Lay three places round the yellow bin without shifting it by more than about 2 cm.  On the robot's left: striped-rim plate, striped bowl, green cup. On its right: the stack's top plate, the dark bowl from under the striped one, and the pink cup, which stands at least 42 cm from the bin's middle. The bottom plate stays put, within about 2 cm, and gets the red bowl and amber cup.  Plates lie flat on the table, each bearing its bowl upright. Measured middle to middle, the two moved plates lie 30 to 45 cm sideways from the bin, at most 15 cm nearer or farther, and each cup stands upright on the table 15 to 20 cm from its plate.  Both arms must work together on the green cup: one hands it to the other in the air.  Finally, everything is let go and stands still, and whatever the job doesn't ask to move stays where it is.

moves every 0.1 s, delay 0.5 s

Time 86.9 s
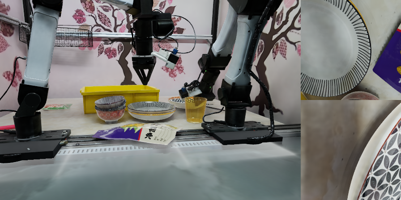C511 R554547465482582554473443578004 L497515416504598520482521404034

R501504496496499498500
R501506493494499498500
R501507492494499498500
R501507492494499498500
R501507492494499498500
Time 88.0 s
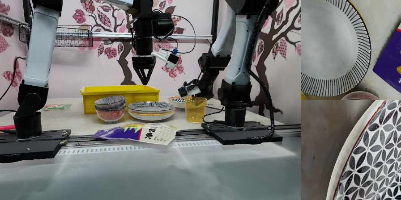C511 R554545470482578560474437574033 L497515416504598520482521404039

R505469485487510503500 L503539498478499502500
R506476480481514504500 L503537497480499501500
R507485476475518505500 L503529495485500500500
R508489473472520505500 L503524496489500499500
R508491473471521506500 L504519497493501498500
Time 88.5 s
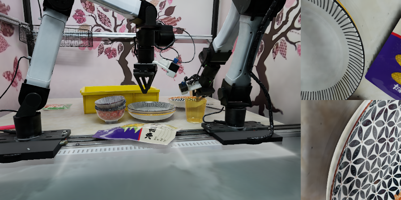C511 R554538469482578560475438574033 L497525417499600507483507402057

R508493471472520505500 L503516499496500497500
R507499471475516504500 L501513499497500498500
R507501471477514503500 L497514498
R507502472479512502500 L495515497
R506500475481511502500 L494515497497500501500
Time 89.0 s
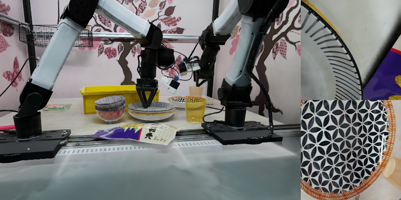C511 R555521471485582555493444582033 L498539417495599487485486402057

R505499477483509502500 L494514497
R504503478485507501500 L494512497
R504503478485506501500 L494512497
R503502478485506501500 L494513497497499502500
R503499480485507501500 L493513497497499502500
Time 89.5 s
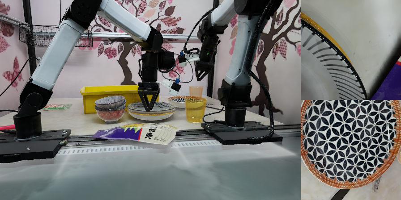C511 R556515469487589543512458590033 L500541417498599486484486402057

R502501481486506501500 L493512496497499502500
R502504480487504501500 L492510496497499502500
R502508479488502500500 L493509496
R502508480489501500500 L493508496497499502500
R501507481490500500500 L493508496497499502500
